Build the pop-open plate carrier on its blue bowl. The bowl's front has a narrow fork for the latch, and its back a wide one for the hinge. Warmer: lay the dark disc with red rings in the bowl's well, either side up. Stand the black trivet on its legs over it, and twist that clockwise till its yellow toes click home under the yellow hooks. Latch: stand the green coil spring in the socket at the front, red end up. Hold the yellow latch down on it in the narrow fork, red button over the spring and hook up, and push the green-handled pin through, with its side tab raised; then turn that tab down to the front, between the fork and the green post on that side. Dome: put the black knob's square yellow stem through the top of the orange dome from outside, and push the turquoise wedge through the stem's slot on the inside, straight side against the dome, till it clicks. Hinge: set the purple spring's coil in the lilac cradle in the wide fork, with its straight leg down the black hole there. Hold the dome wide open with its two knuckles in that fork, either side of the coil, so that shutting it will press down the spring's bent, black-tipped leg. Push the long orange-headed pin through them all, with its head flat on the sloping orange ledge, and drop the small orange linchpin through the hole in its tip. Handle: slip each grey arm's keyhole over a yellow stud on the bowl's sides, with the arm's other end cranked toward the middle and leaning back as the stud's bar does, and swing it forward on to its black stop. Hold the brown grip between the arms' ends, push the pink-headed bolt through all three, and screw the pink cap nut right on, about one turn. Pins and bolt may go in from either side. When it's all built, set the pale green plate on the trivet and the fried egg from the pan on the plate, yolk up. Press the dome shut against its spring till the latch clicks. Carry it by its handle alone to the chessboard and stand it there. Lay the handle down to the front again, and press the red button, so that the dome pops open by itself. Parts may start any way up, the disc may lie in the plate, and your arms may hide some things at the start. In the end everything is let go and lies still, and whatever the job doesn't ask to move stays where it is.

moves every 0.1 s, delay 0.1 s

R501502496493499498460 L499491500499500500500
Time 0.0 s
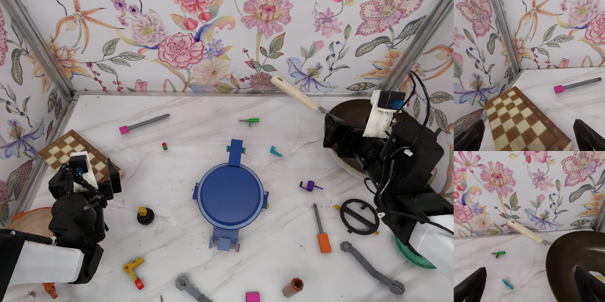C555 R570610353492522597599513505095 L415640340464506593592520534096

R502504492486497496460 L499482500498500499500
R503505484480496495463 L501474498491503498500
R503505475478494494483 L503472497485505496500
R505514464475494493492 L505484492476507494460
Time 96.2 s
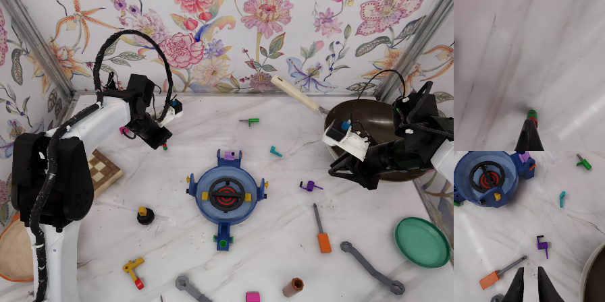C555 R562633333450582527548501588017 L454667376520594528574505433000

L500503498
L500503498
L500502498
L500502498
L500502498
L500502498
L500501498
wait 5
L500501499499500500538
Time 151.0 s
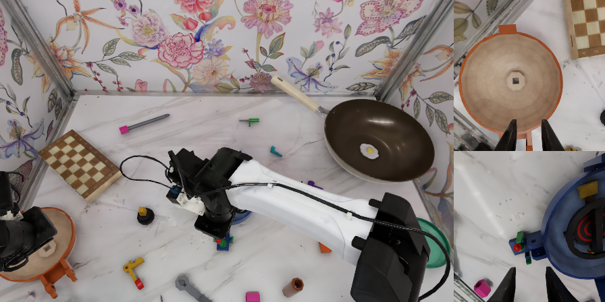C555 R497653308498600505541496591033 L399644292472591530570498572027

R508501519503514498500 L479504488504504503500
R510504520503515497500 L476504487505504503500
R511504524503518497500 L469507481505501503500
R509505521503514497500 L478505489504504503500
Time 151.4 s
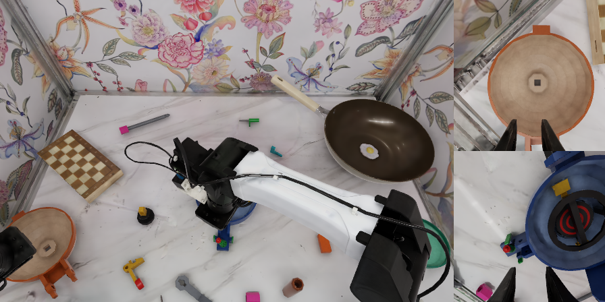C555 R498651312498600508552494585033 L392646284469590531567497575027

R511503526503517498500 L478503491505506503500
R514503531504520498500 L475502490506506504500
R512504528504517498500 L477502491505504504500
R516504532504520498500 L481506501504506504500
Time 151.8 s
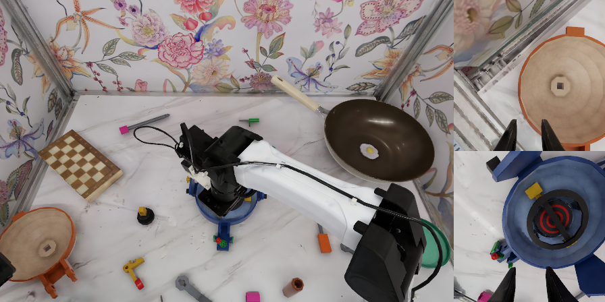C555 R501649320498599511565492576033 L385648276466588532563496578027

R518504535504522498500 L484511510504508503500
R520504542505525499500 L486510509503505502500
R525505547506527499500 L488504507503503502500
R519506533505520498500 L491497508503503503500
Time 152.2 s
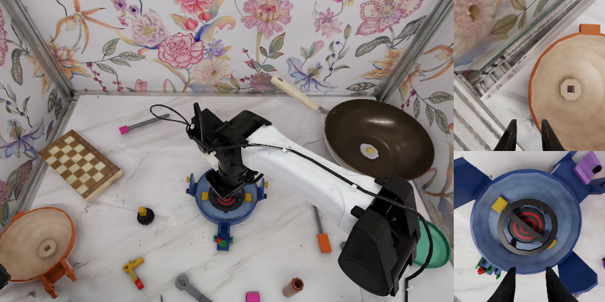C555 R506648332501599516582491557033 L382652276467588534566496575027

R518507532505520498500 L492496506503502503500
R519507535505521499500 L494496505503502502500
R515507529504517499500 L494496505503501502500
R521508534505520499500 L495497504
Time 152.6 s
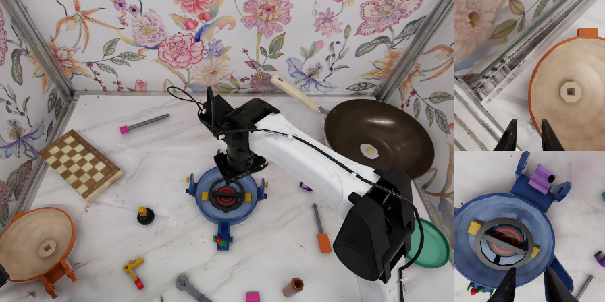C555 R510648339502598519590490542033 L381651277466587536567496574027

R524509536506522499500 L497498503
R525509541507525500500 L498499502
R528511544507527500500
R528512544508528500500
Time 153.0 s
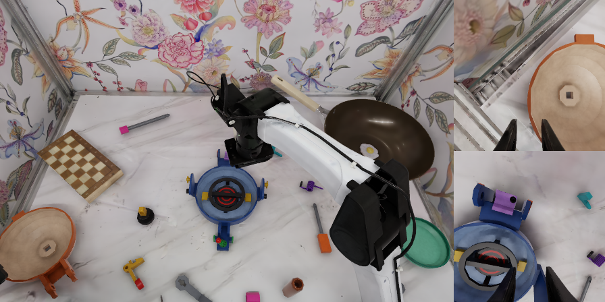C555 R517648349505597522597490521033 L380651278466586537568495573027

R527512541508528501500
R527513537509528501500
R526513536510528501500
R525514533510528501500
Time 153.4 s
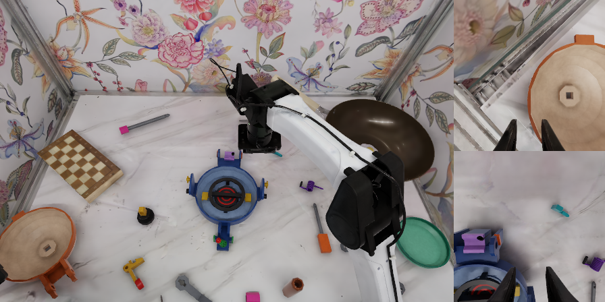C555 R526650360510596526599492491033 L380651278466586537568495573027

R523515531511528501500
R517513524509521501500
R517514520509520501500
R517516517508519500500
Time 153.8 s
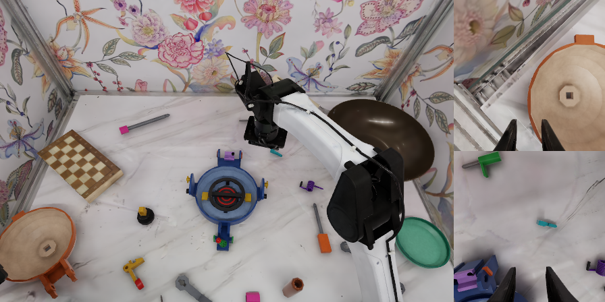C555 R531652365512595530595497469033 L380651278466586537568495573027

R517518514507519499500
R515515513506515499500
R513516512505511499500
R512518511504508498500
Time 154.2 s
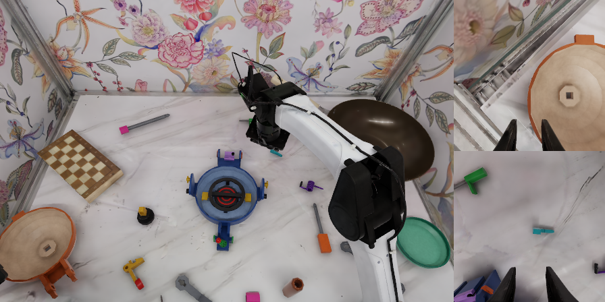C555 R533654367515594532590501456033 L380651278466586537568495573027

R512518510503507497500
R512517511504506497500
R511517510503506497500
R511517508502505497500
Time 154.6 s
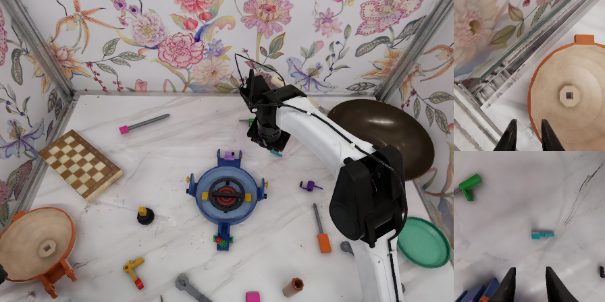C555 R534656368515593533588502452033 L380651278466586537568495573027

R510513507502504497500
R509513506502503496500
R509513505501502496500
R509511506501502496500
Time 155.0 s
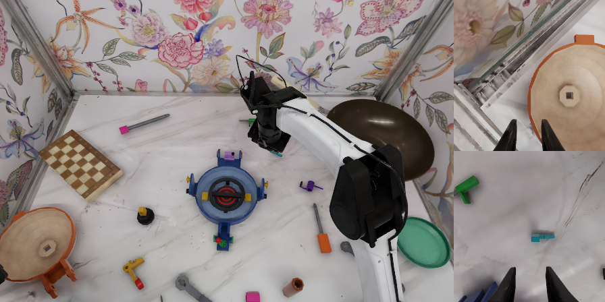C555 R535657369516593533587503451033 L380651278466586537568495573027

R507510505501502497500
R506508503
R503505501
hold
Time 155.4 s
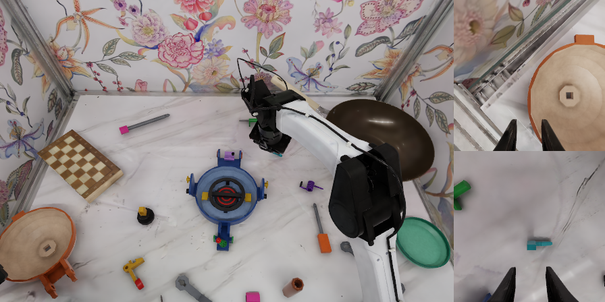C555 R537660370519592534586501449033 L380651278466586537568495573027

hold
hold
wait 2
R499506507501499501500 L491502506501500503500
R500511513502498502500 L483505511502499505500
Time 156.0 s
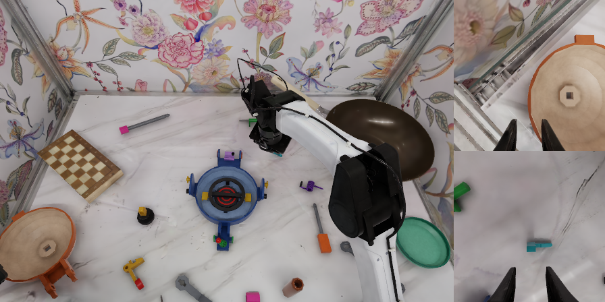C555 R537660370519592534586501449034 L380651278465586537568495574027

R500511514503498503500 L482505511503499505500
R502513511501498502500 L486511511502499504500
R502513507 L491516509
R499510504 L496515506
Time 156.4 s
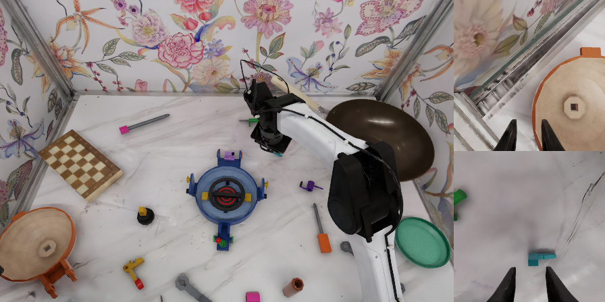C555 R538663373519591536586503448034 L375652280463585538567496574027

R499511502499498501500 L498515504500500500500
R499510501 L500514503500501499500
R499508501498498501500 L501514503
R500508500 L503515503
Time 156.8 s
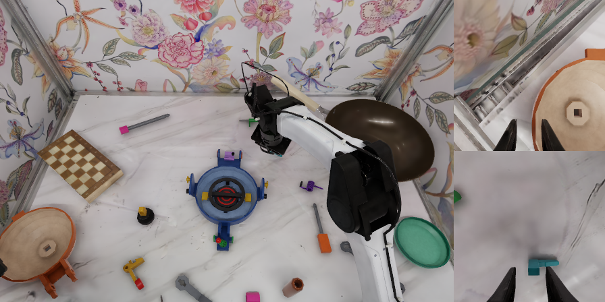C555 R539666374519591536586502448034 L375655281463585537567496574027

R499508501 L503514503500501498500
R499506501 L503514503
R498505501498498501500 L504514502499501497500
R499506499 L505514502
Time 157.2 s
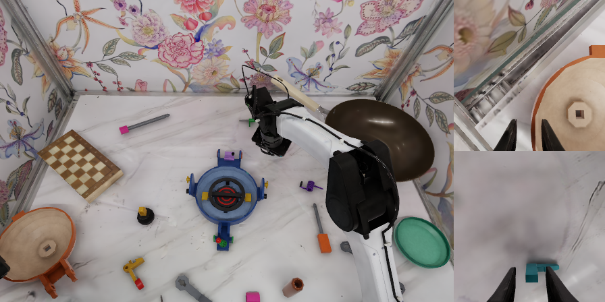C555 R540669374520592535585502448034 L375658282465586537567496574027

R499506499498498501500 L506514501499501497500
R498502499 L505512500
R498501499 L504510500
R498501499 L504509500
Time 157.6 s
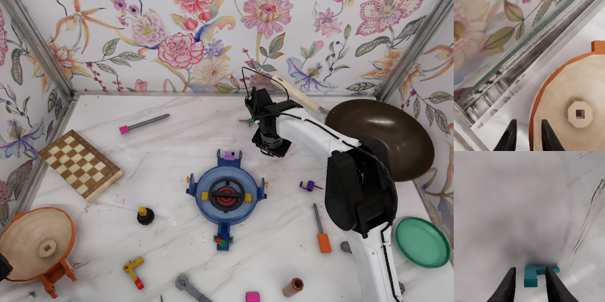C555 R540670374520592534585501448034 L375659282466587537568495574027

R498500499 L504508500
R498500499499498501466 L504508500500501499472
R498500499499498501466 L504508500500501499472
R498500500499499501487 L503507500500501499489
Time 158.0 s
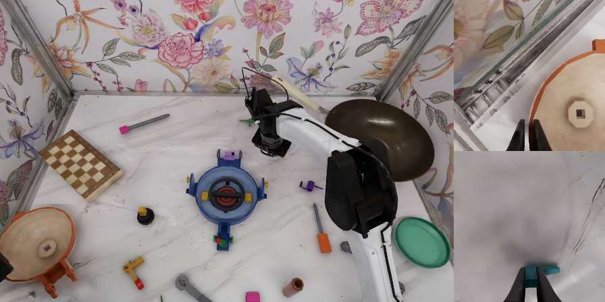C555 R540670374520592534586501449012 L375659282466587537568495574007

R499499500499499501489 L503506500
R499499500499499501489 L504506499
R499499500499500501489 L504506499
R499499500 L504506498
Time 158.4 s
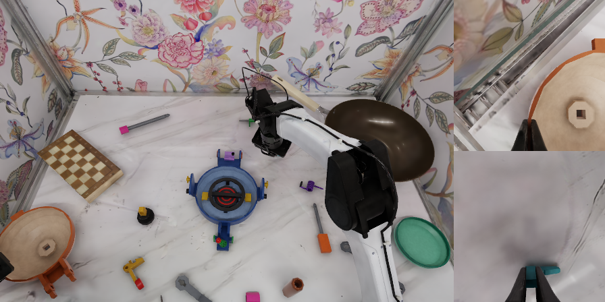C555 R540670374519592534586501449012 L375660283466586538568495573004

L504506498
L504506498
L504505498
L504505497
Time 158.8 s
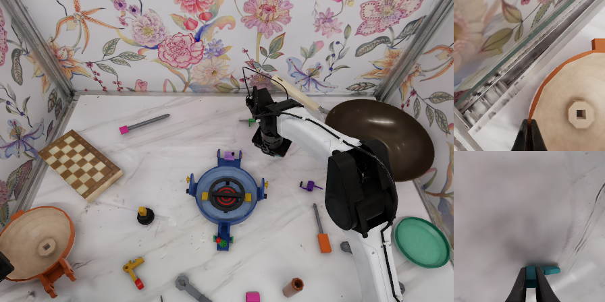C555 R539670374518593533586501450012 L375660283466586538568495573004

L504505497
L504505497
L504505498
L504505497
L504505497
L504505498
L504505497
L504505497
L504505497498500498528
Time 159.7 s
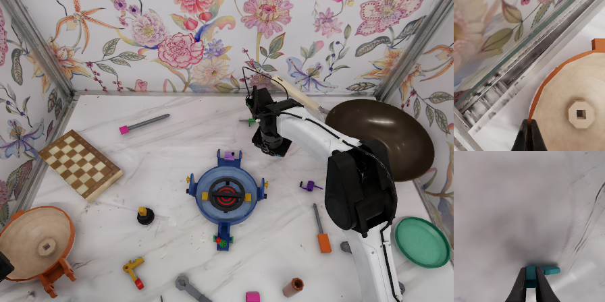C555 R539670374518593533586501449012 L375660283465586538568495573004

L504505497498500498528
L504503498499500498520
L498495501
L496492502
